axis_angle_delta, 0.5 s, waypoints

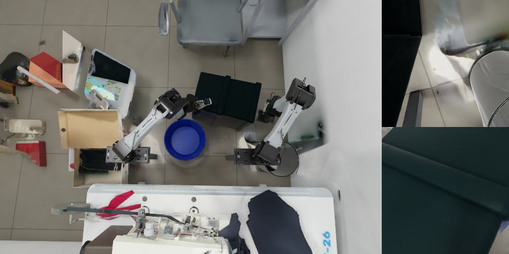R -326 84 477, -31 78 -55, 95 29 -11, 2. L -247 457 420, 3 6 -100, 24 97 7, 0. Camera 18 -6 1705, -16 0 -99, -2 100 0

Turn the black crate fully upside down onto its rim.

right position: 0.0 -2.2 -0.1; rotation: 0.64 -0.77 -0.06 0.7; gripper: 0.6
left position: -4.0 -0.1 -0.3; rotation: -0.93 0.24 0.26 6.4
